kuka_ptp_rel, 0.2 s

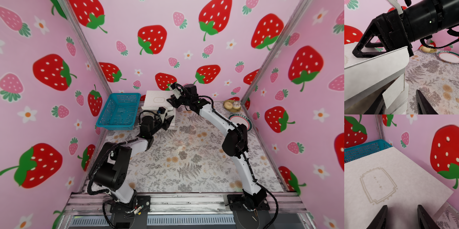R joints 32 139 134 -18 -18 -9, 556 96 233, 58 72 -38, 78 -62 1, 43. L joints -17 97 46 46 24 4, 437 101 197, 75 -66 -10, -66 -75 -1, 43. Camera -51 89 798, 64 -1 -77, -1 -100 0

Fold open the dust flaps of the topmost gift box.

R: PTP_REL {A1 0.00, A2 0.21, A3 0.38, A4 -0.28, A5 0.12, A6 -0.01}
R: GRIP(43.4)
L: PTP_REL {A1 -0.40, A2 0.00, A3 0.17, A4 -0.37, A5 0.11, A6 0.08}
